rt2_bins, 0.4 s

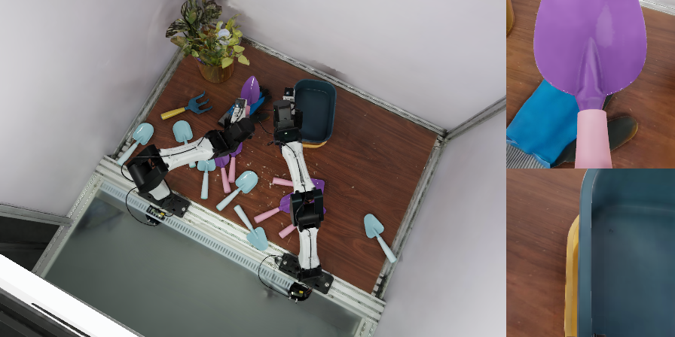R 508 15 138, 70 9 -71, 31 -93 19, 7. L 401 158 150, 79 11 -60, 24 -96 13, 20. Camera -36 -100 1482, 20 10 -97, 46 -89 0

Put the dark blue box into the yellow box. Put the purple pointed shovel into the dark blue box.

0 128 128 116 128 128 128 255 128 128 128 128 128 128 232
